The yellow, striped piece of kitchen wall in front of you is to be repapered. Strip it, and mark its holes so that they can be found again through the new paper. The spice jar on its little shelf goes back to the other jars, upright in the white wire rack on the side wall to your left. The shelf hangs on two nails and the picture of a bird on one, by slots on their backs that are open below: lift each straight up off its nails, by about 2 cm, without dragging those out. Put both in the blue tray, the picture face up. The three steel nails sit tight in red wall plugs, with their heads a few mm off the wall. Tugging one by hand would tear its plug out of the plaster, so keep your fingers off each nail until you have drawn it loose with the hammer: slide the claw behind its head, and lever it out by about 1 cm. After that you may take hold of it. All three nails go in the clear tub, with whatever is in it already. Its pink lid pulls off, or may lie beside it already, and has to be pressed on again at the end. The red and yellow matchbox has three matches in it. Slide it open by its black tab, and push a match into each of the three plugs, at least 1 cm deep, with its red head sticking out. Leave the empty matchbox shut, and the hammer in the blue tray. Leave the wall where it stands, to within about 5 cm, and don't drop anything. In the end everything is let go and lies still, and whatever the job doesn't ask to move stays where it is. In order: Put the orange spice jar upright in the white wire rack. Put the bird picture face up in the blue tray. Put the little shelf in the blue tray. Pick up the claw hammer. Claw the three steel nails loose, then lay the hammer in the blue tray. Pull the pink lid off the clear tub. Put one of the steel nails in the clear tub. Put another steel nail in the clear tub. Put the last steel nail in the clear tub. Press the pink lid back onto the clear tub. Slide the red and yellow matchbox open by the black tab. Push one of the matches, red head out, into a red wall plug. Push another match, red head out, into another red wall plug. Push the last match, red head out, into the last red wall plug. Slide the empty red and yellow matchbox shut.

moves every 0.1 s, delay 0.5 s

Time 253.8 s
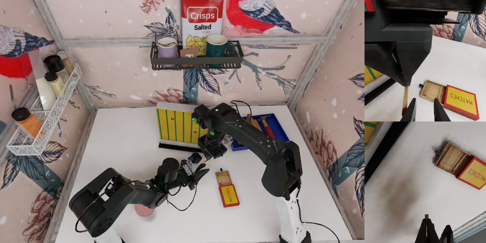C550 R526690361494600493558498418003 L524691352585526546549496413024

R505498499 L488511509498491505500
R507498497 L490511507498493505500
R507498496 L491511506497494505500
R508498496 L491511505497495504500
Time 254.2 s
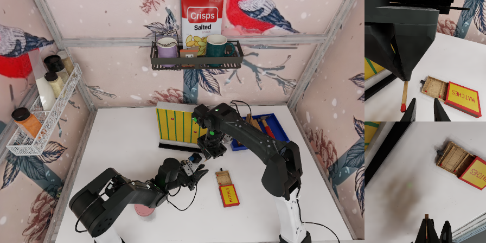C550 R525690361493600495558500418003 L523693353582529548552496414024

R508498495498500498498 L491511505497495504500
R508498495498500498498 L491511504497495504500
R508498495498500498498 L491511504497495504500
R508497495498500498498 L491510504498495504500
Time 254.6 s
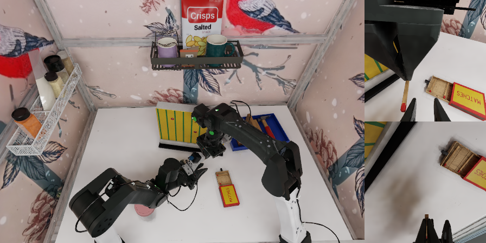C550 R524690363491600497558502418003 L522693354580530552555498416024

R508497495498500498498 L491510505498495504500
R508497495 L491510504498495504500
R508497495498500498498 L492510504498495504500
R508497495498500498498 L491510504498495504500
R508497495498500498498 L491510504498495504500
R508497495498500498498 L491510504498495504500
R508497495498500498498 L491510504498495504500
R508497495498500498498 L491510505498495504500
R507497495 L491510505498495504500
R507498495 L492509504498495504500
R505499495498499498498 L492508504498496503500
R498501505 L499504498
R492502513505500502498 L504502493499504500500
R490503517507500503498 L506501491499505499500
R489503518507500504498 L506501490499505499500
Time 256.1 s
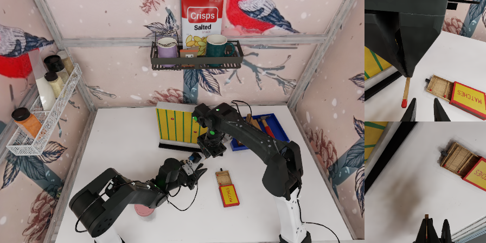C550 R526689361493600495557500418003 L521694355578532554557498418024

R488503519508500504498 L507501490499506499500
R488503520508500504498 L507501489498506499500
R488503520508500504498 L507501489498507499500
R488503520508500504498 L507500489498507499500
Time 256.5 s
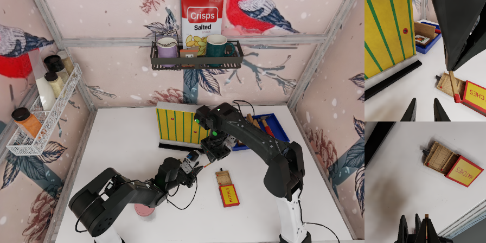C550 R529688356497599488558492419003 L518696358573534559563500422024

R487503520508500504498 L508500489499507498500
R487503520508501504498 L508499490499506498500
R487503520508501505498 L508498490499506498500
R487503521509501505498 L508498490499506498500
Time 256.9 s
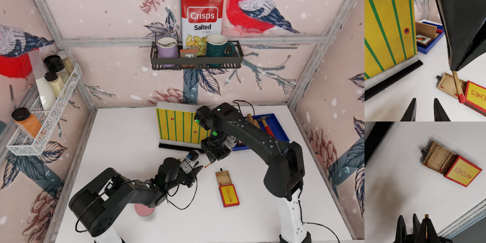C550 R530688356497599487558491419003 L518696358572534560564500423024

R487503521509501505498 L508499489499507498500
R487503521509501504498 L508498489499507498500
R487503521509501505498 L508498489499507498500
R487503521509501505498 L508499489499506498500
R487503521509501505498 L508498490499506498500
R487503521509501505498 L508498490499506498500
R486503521509501505498 L508498489499507498500
R486503521509501505498 L508498489500507498500
R487503520508501505498 L508498489500507498500
R488503520508501504498 L508498489500507498500
R488502520508501504498 L508498489500507498500
R488502520508501504498 L508498489500507498500
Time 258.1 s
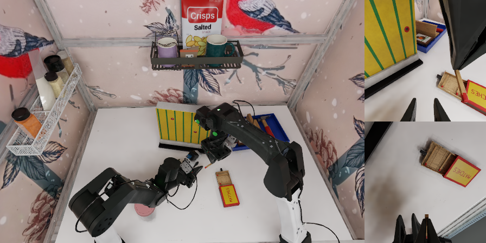C550 R530689356497599487558491419003 L518697358572535560564499423024

R488502520508501504498 L508498489500507498500
R488502520508501504498 L508498490500506498500
R488502520508501504498 L508499490500506498500
R488503518508500504498 L506499492500505499500
R491504515506500503498 L505499492499505499500
R494505511504500501498 L505500493499504499500
R496505508 L505500493499504499500
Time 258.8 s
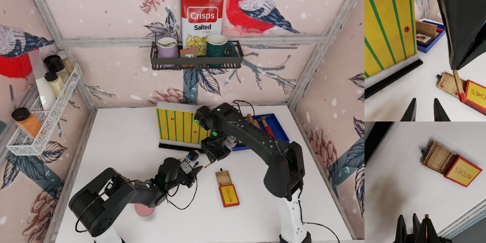C550 R529689356497599488558492419003 L518696358573535559564499423024

R497504507 L505500493499504499500
R497505507 L504500493500504499500
R497505507 L504500493500504499500
R497505507 L505500493500504499500
